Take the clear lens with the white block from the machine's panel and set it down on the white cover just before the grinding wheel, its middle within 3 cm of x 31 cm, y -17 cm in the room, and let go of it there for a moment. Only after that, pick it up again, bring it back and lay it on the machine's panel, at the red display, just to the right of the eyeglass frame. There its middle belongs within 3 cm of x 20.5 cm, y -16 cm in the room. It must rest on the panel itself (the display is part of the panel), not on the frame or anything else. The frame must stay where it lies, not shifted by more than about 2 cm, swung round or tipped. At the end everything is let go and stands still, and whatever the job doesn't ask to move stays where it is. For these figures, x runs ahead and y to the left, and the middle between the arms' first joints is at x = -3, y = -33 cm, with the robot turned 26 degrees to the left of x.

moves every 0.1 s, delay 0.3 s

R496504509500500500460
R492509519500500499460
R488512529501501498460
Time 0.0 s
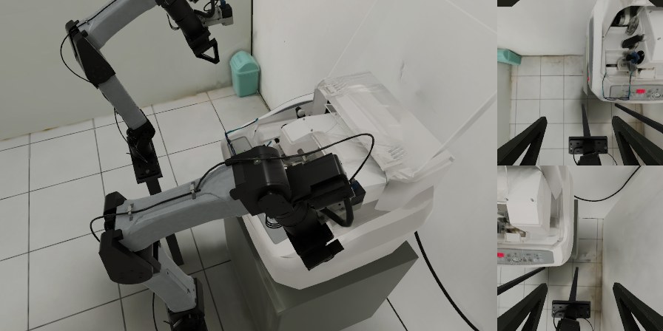C550 R530657333541590517538500408092 L472655483545588516535499406092

R484511532502503496472
R485508529502505495483
R485510528502507495500
R486511529503508495500
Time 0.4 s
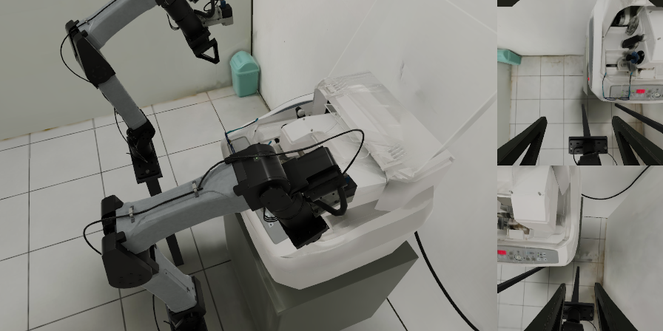C550 R527661341539590518542500409035 L472655483545588516535499406092

R486512529503508496500
R487512529503509495500
R487511529503509494500
R487511529503509494500
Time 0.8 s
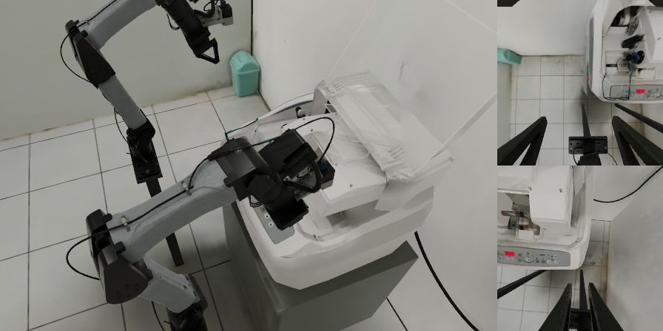C550 R522667353542589520542500409025 L472655483545588516535499406092

R488510528503509494500
R489511529503509494500
R490513530503509494500
R491517531502508495500
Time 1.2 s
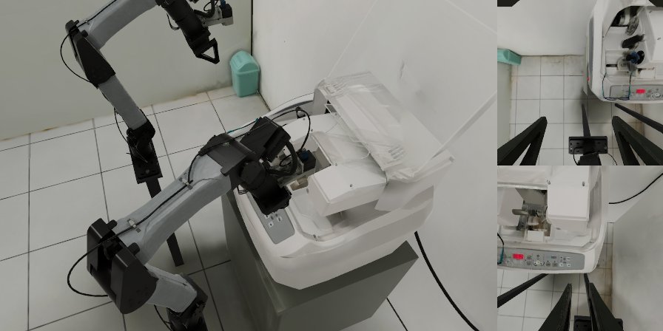C550 R516672365545587521541500409025 L472655483545588516535499406092

R491519530502508495500
R491518530502508495500
R491521529502507495500
R492523529502507495500
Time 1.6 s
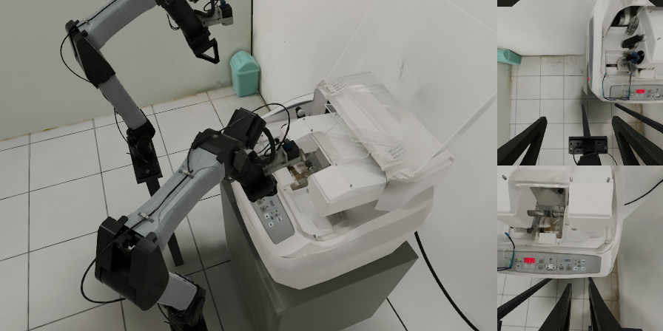C550 R511677377550584522539501408025 L472655483545588516535499406092

R493524526501506496500
R495526523501506497500
R496525520501505497500
R497521514500504498500
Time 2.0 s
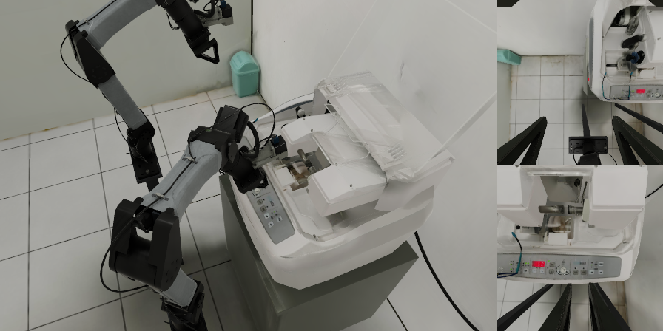C550 R507685388553582522537501407025 L472655483545588516535499406092

R499519509500503498500
R500516507501503497500
R500515505500502498500
R500513504
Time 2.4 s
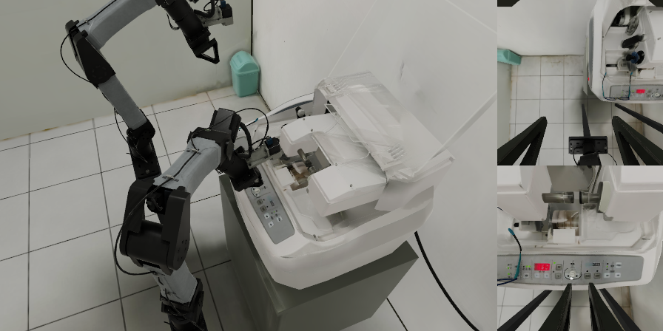C550 R505694395554582521535501406025 L472655483545588516535499406092

R501511503
R500510503
R500507502
R500507502
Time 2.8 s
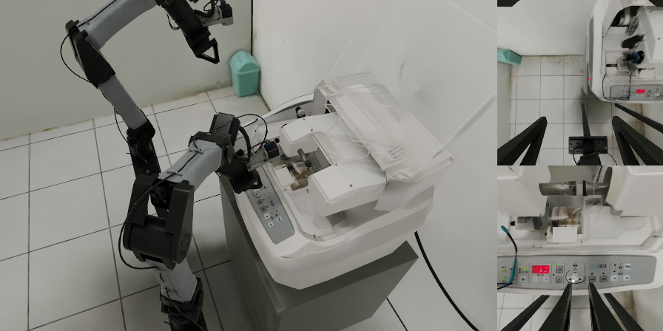C550 R505698397554581521534502406025 L472655483545588516535499406092

R501507503
R501506502
R501506501
R500505502
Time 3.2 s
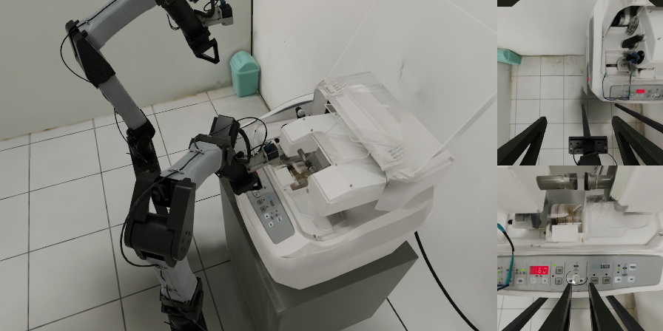C550 R505701397554581521534502406025 L472655483545588516535499406092

R501504502
R501503501
R501502501
hold
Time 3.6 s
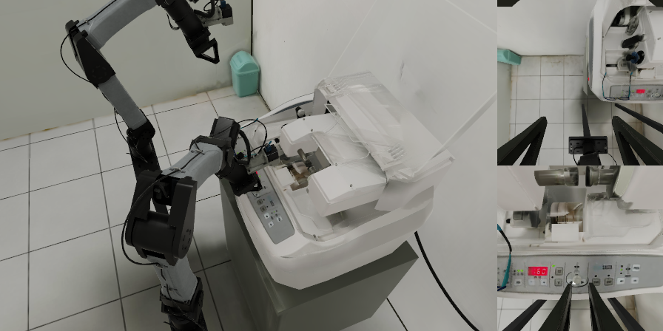C550 R505702398554581521534502406025 L472655483545588516535499406092

hold
R500506502500502497500
R500511503499502497500
R500511501
R500509501
R500507502
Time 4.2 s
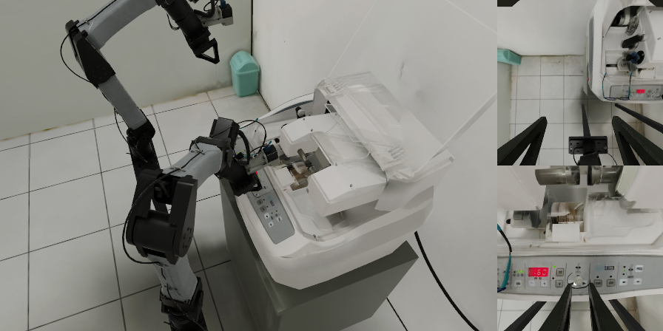C550 R504704399555581521534502406025 L472655483545588516535499406092

R500507502
R500508501
R500507501
R500506501
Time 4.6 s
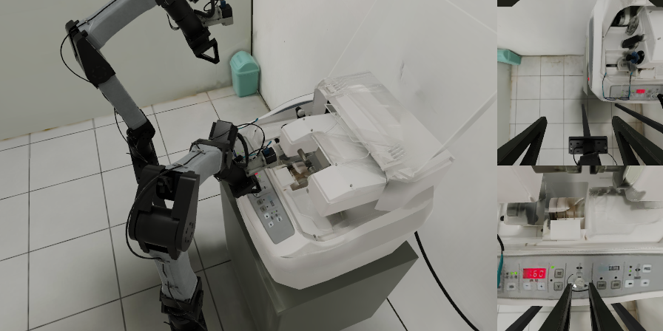C550 R504707399555581520533501406025 L472655483545588516535499406092

R500506501
R500504501
R500502501
hold
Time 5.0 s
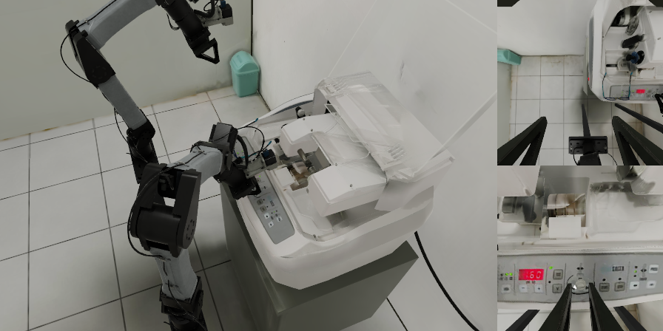C550 R504709400555581520533501406025 L472655483545588516535499406092

hold
hold
R501501501
R501501500
R501501500500500499495
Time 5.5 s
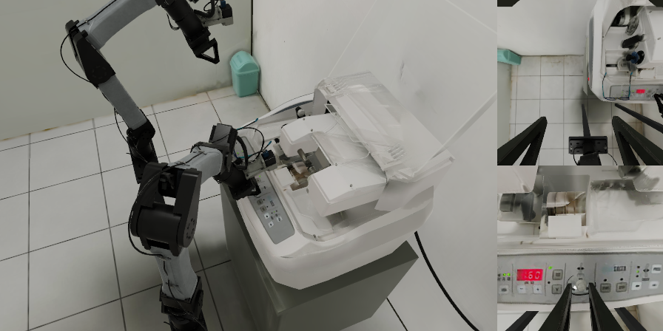C550 R504710400556581520533500406025 L472655483545588516535499406092

R500501500500500499495
R500501499500500500495
R500501499500500500495
R500501499500500500495
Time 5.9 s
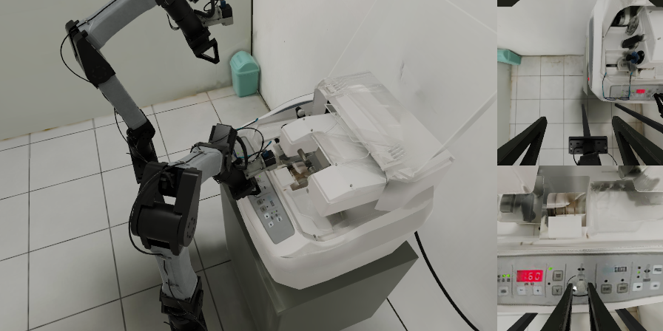C550 R504710400556580520533500405021 L472655483545588516535499406092

R500501499500500500495
R499501499500500500495
R499501499500500500495
R499501499500500500495
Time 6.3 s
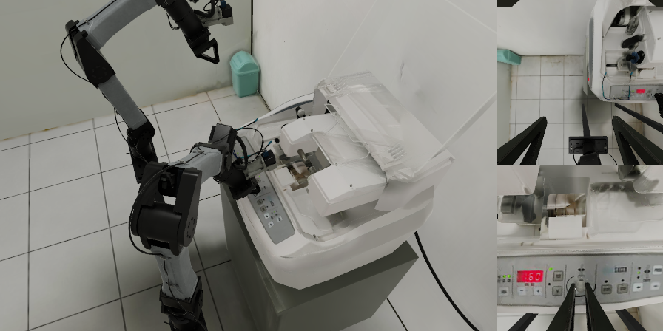C550 R504710400557580520533500405015 L472655483545588516535499406092

R499501499500500500508
hold
hold
hold
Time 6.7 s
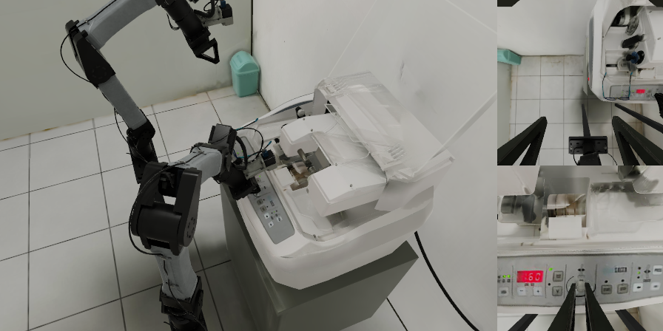C550 R504710400557580520532500405014 L472655483545588516535499406092

hold
R499491499503500500500
R500481500506500499500
R505465502508501500500
R511450507510502500500
R523452517507506503500
R536458525506509505500
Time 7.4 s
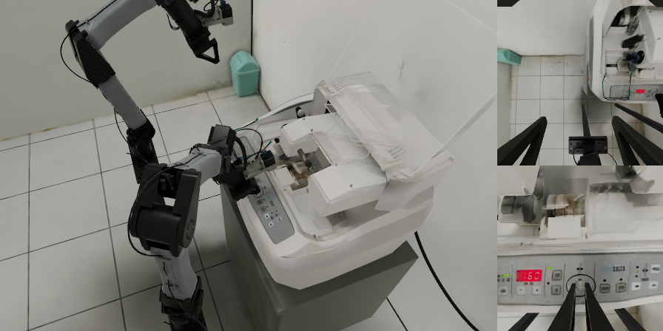C550 R504709399557579520532501405014 L472655483545588516535499406092

R537472525503509507500
R536492523499509509500
R536498524499509509500
R531497522501508507500
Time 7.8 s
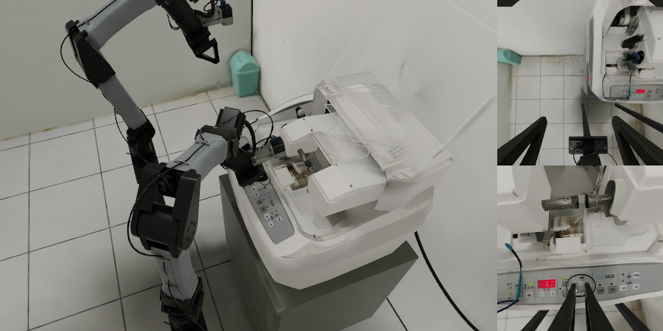C550 R510698402556580518526503404014 L472655483545588516535499406092

R525502519502507505500
R519505518503505504500
R515504514503504503500
R511506510502502502500
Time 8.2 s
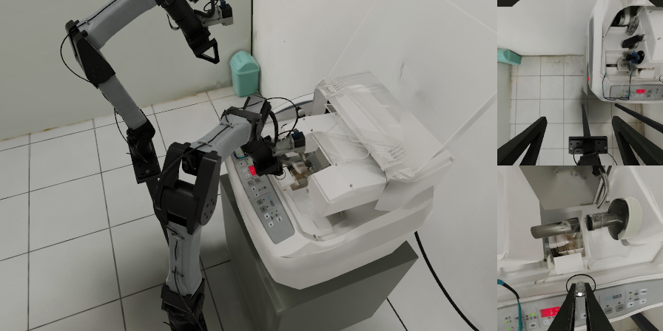C550 R520700408551586508517499401014 L472655483545588516535499406092

R510504510503502501500
R509502510504501500500
R509502510504501500500
R508502507503501500500
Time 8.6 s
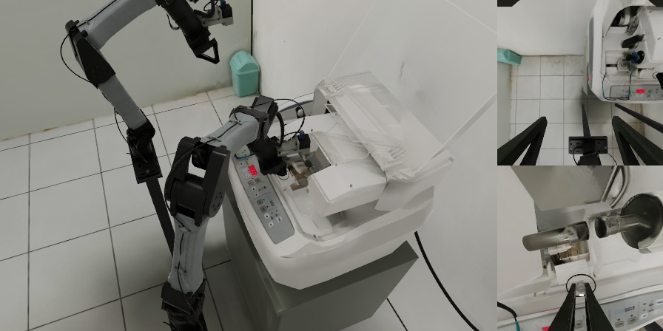C550 R523705410548587506514499401014 L472655483545588516535499406092

R507504505
R506505504
R505506504
R505506503
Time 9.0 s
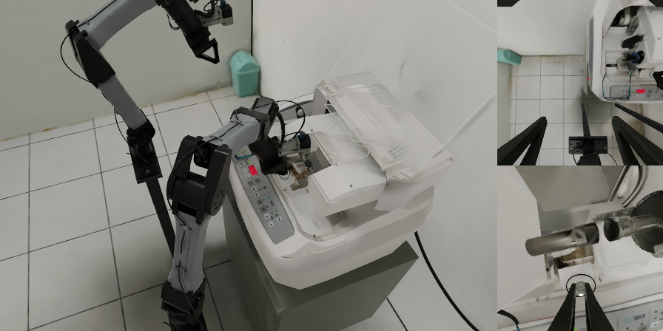C550 R524706412549587507514501401014 L472655483545588516535499406092

R504507502
R504506501
R504505500
R504504500
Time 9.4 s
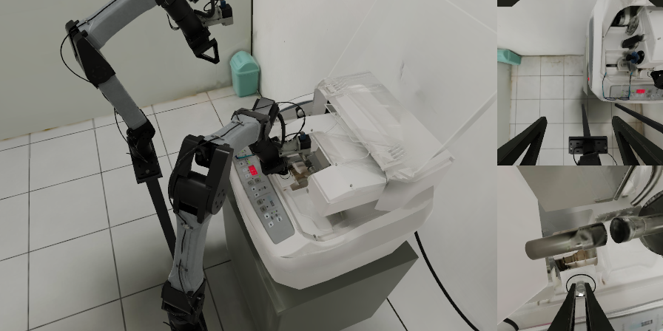C550 R524707414549587508514501401014 L472655483545588516535499406092

R504503500
R504503500
R503502500
R503501500
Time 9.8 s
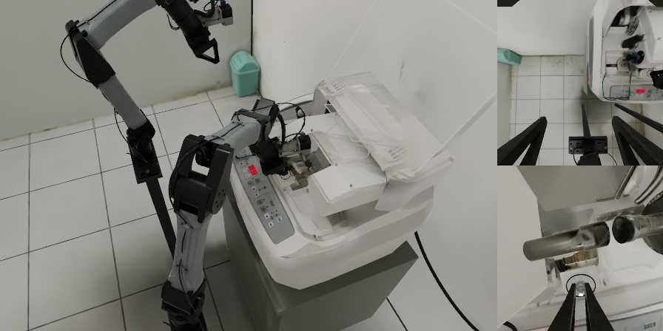C550 R524708414549587508514501401014 L472655483545588516535499406092

R504500500
R504500500
R504501500
R504500500
R504500500
R504501500
R504500500
R504500500
R503501500
R503500500
R504500500
R504501500
R504500500
R504500500
R503500500
R504500500
R504500500
R504501500
R503501500
R504500500
R504500500
R504500500
R504501500
R504500500
R503500500
R502499501
R502500501
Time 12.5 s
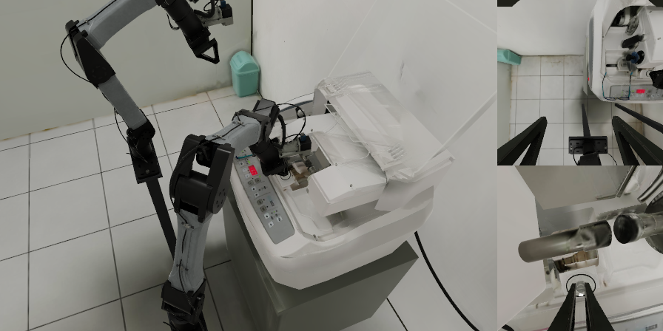C550 R524709414549587508514501401014 L472655483545588516535499406092

R502501501
R502502501
R502504501
R502505500
R501506500
R501506499
R501505499
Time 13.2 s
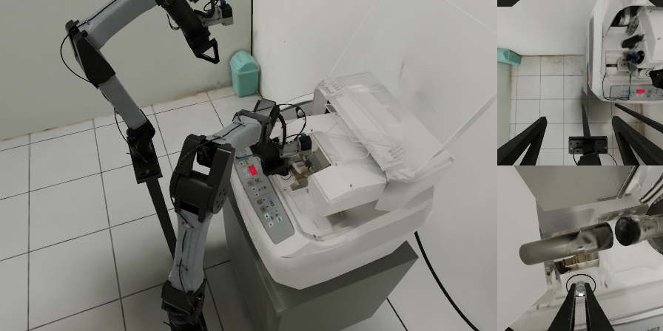C550 R525709414549587508513502401014 L472655483545588516535499406092

R501504499
R501503500500500501535
R501502500500500501536
R501502500500500501518
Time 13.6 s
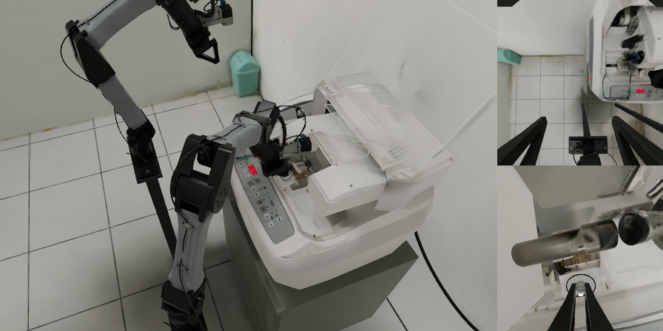C550 R525710414549587508513502401014 L472655483545588516535499406092

R502502499
R502502499
R502502499
R502502499
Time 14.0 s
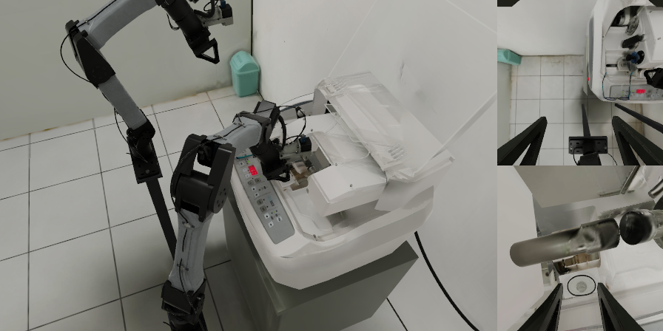C550 R525710414549587508514502401049 L472655483545588516535499406092

R502502499
R501502499
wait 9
R500500500500500500471
R500500500500500500471
R500500500500500500486
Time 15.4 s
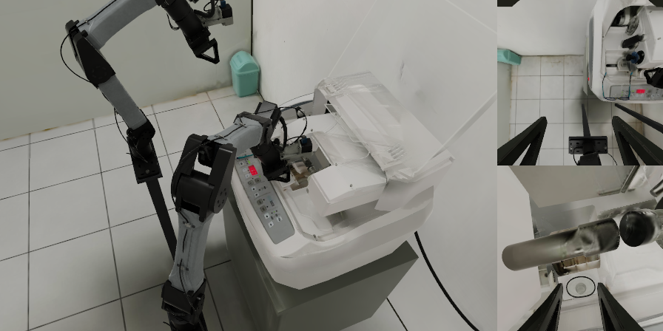C550 R525711414548587508513502401049 L472655483545588516535499406092

hold
hold
hold
R500501500
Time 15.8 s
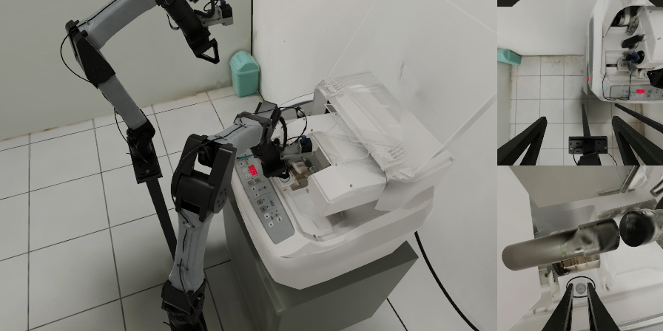C550 R525711414548587508513502401021 L472655483545588516535499406092

R500503500
R500503500
R500502500
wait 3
R500502500
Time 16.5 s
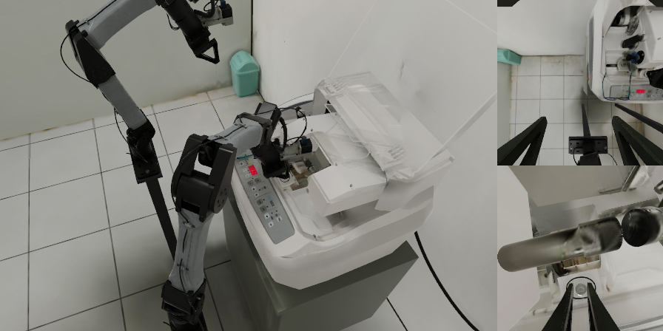C550 R525711414548587508513502401021 L472655483545588516535499406092

R500502500499500500495
R500501500499500500495
R500501499499500500495
R500501500499500500495
R500501500499500500495
R500501500499500500495
R500501500499500500495
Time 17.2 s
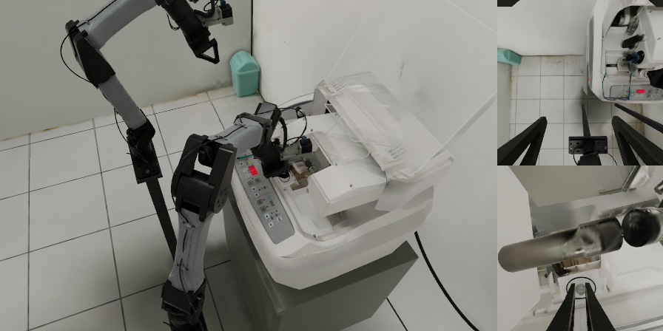C550 R525711414548587509513502401015 L472655483545588516535499406092

R500501500499500500495
R500501500499500500508
hold
hold
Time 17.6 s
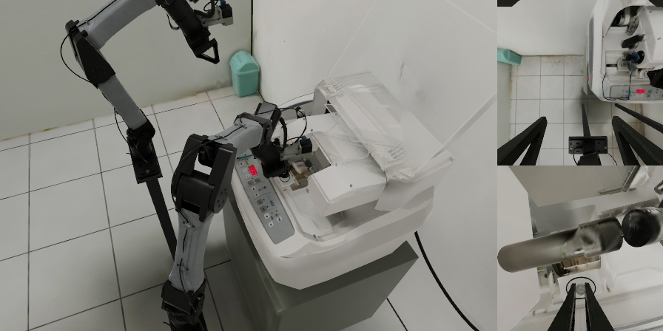C550 R525711414548587508513502401014 L472655483545588516535499406092

hold
hold
hold
hold
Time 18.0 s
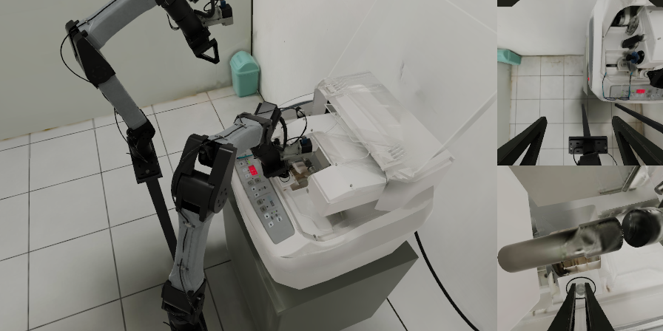C550 R525711414548587508513502401014 L472655483545588516535499406092

R500491500502500499500
R500481500505500498500
R498463500506500496500
R495445500508500495500
R483440503509500493500
R474436509511501490500
R468442510511501490500
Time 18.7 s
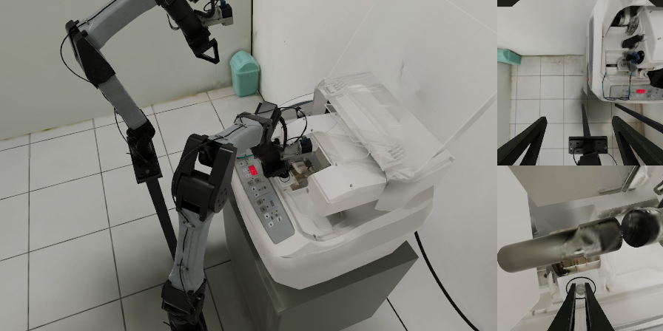C550 R525711413547588506513500401014 L472655483545588516535499406092

R465455510511501491500
R465464507511503491500
R468470503509503492500
R472482501508503493500
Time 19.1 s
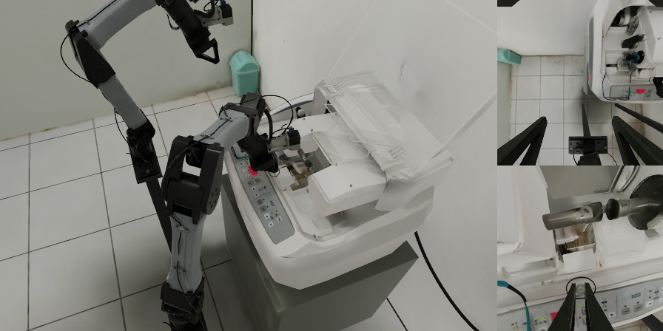C550 R516703413551586507515499401014 L472655483545588516535499406092

R479491500507503494500
R485491499507503495500
R491492502507503496500
R494495503507502497500
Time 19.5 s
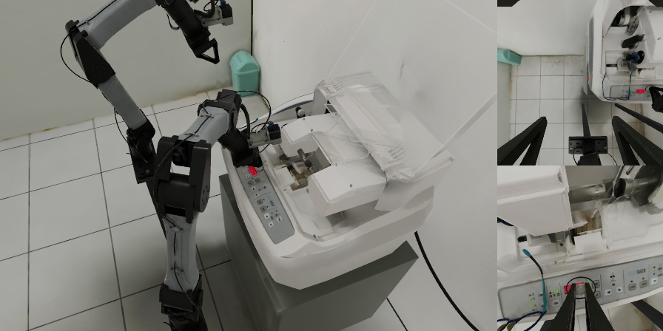C550 R505702416555583508515500401014 L472655483545588516535499406092

R496497502506502498500
R496499501504501498500
R496500502504501498500
R496501502503500498500
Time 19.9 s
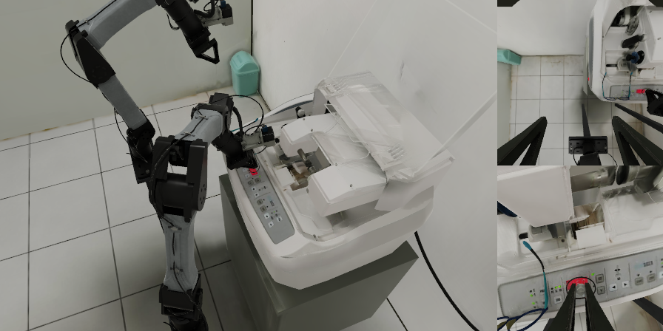C550 R503704416557582510514502401014 L472655483545588516535499406092

R496503501502500498500
R497502501503500498500
R497501501503500498500
R496499500
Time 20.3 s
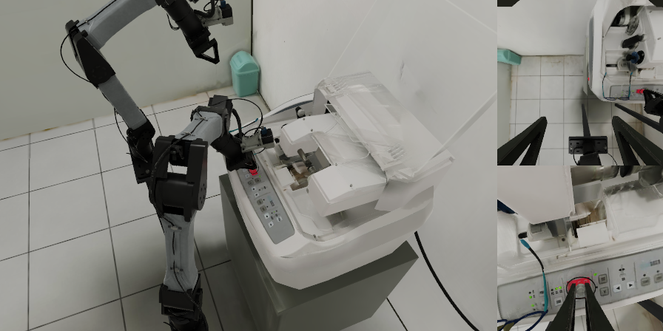C550 R502706417557582510513503401014 L472655483545588516535499406092

R497497500
R497496500502500498500
R497495500503500498500
R497494500503500498500
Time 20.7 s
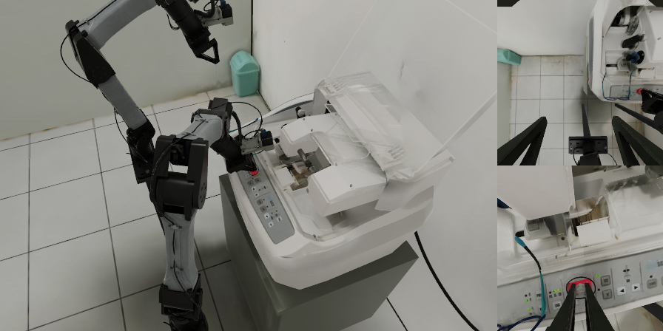C550 R502708417557582510513504401014 L472655483545588516535499406092

R497494500503500498500
R497493500503500498500
R497493500503500498500
R497493500503500498500
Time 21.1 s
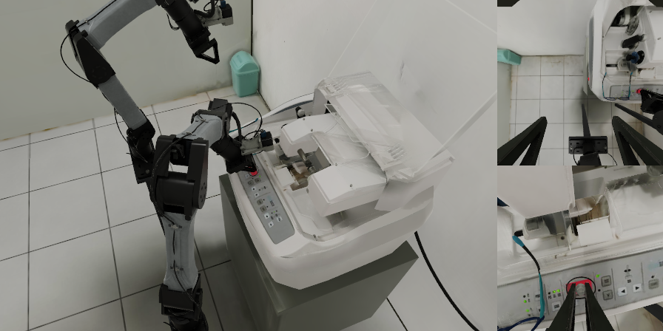C550 R502708417557581510513503401014 L472655483545588516535499406092

R497493500503500498500
R498492500
R499491501
R500490501
R500491501
R500491501
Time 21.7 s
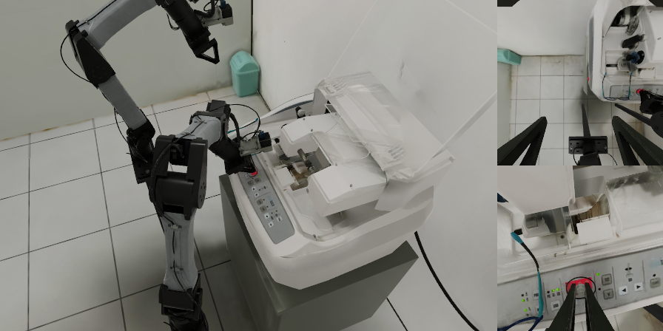C550 R501709417558581510513503401014 L472655483545588516535499406092

R500492501
R499493501
R499494501
R499496501
R499497501
R499498501
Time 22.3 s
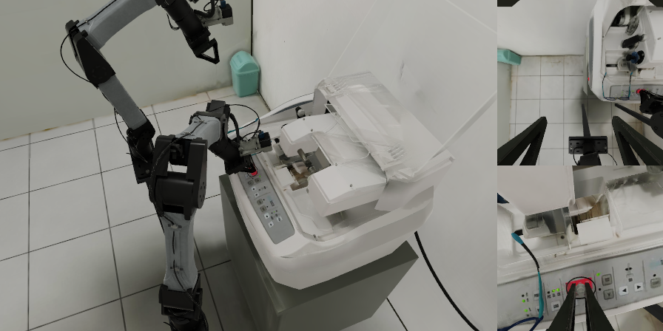C550 R501709417559580511513504401014 L472655483545588516535499406092

R499498500
R499498500
R499498500501500502516
R499498500501500502516
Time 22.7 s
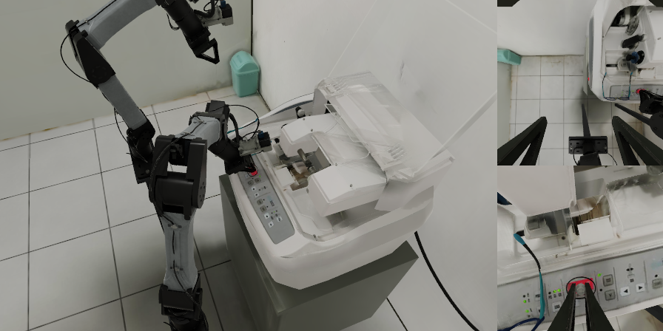C550 R502709418559580511513504401014 L472655483545588516535499406092

R499497500501500502508
R499498500
R499497500
R498497500
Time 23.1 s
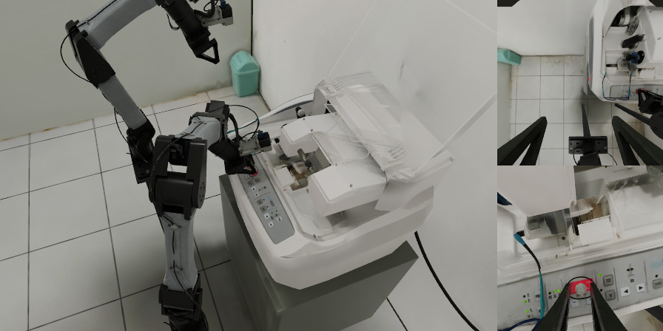C550 R502709418559580511513504401029 L472655483545588516535499406092

R499497500
R499497500
R499489500503500501500
R499480499506500501500
R498465495508500500500
R497451491510499500500
R495447481509499500500
R494451473505499501500
R494464473
